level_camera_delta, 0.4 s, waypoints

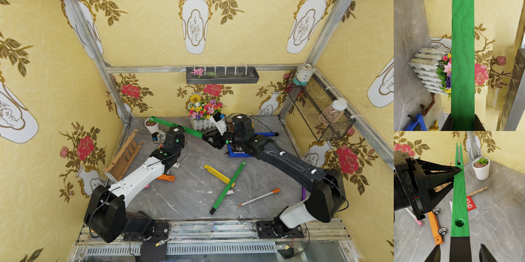R 38 593 474, -83 39 40, 52 29 81, 38. L -96 614 539, 3 31 95, 4 -95 31, 20. Camera 889, -1 76 65, 100 1 0

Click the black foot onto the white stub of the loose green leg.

R520489488500500500501 L500500500500500500480
